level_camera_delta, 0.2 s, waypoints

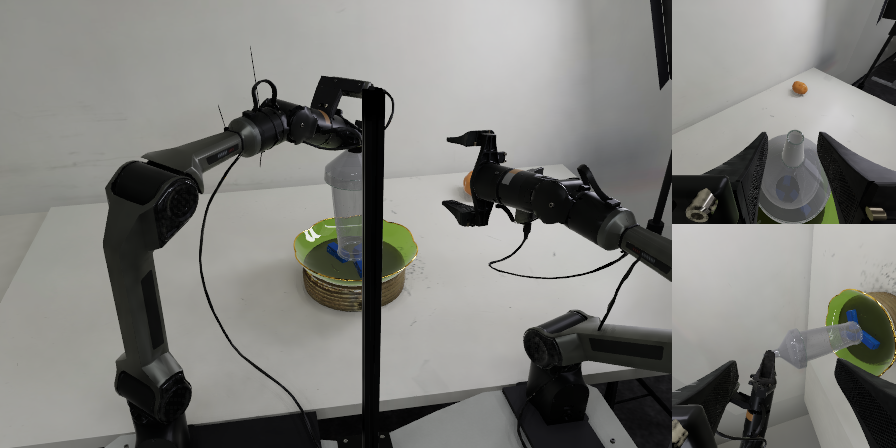R 187 445 938, -52 19 83, -5 97 -25, 100. L 23 425 1058, 48 43 76, 85 -1 -53, 50. Camera 747, -1 50 87, 100 2 0

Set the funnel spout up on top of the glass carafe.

R500500500500500500499 L494494491500500500499
